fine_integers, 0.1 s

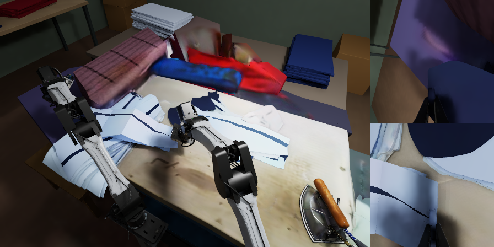R 369 270 44, 25 50 -83, 42 -83 -38, 9. L 225 832 133, 22 67 -71, 36 -73 -58, 9. Camera -157 -62 775, 61 34 -72, 49 -87 0
36915,26985,4417,-25769,-4868,-4835,853,22489,83221,13276,-23840,-3468,-4369,876

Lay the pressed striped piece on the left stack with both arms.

36915,26986,4418,-25769,-4868,-4835,3308,22496,83243,13032,-23909,-3477,-4364,3326
